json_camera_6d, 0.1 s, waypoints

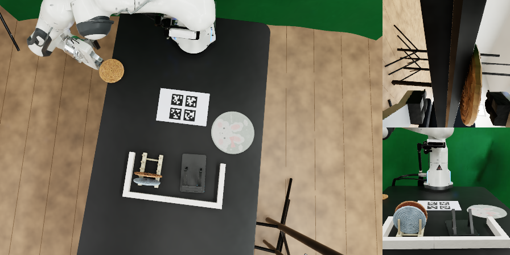R -392 -282 1323, 86 51 -6, 5 -20 -98, 49. Camera 1242, 0 -17 -99
{"arm": {"position": [-0.392, -0.282, 1.323], "rotation": [0.513, -0.837, 0.193, 0.048, -0.197, -0.979], "gripper": 0.049}}

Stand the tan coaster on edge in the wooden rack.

{"arm": {"position": [-0.381, -0.272, 1.302], "rotation": [0.486, -0.862, 0.143, 0.034, -0.144, -0.989], "gripper": 0.050}}
